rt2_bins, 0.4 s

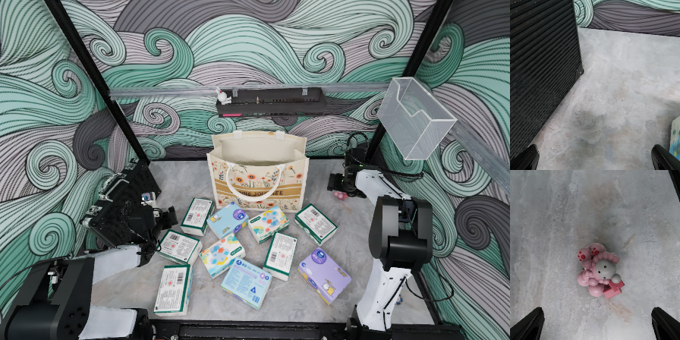R 485 -376 91, 46 -15 -88, -31 -95 0, 94. L 377 352 96, 85 24 -47, 26 -96 -2, 94. Camera -65 -48 802, 68 4 -73, 2 -100 -4

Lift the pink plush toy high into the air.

0 142 121 99 128 128 130 0 128 128 128 128 128 128 0
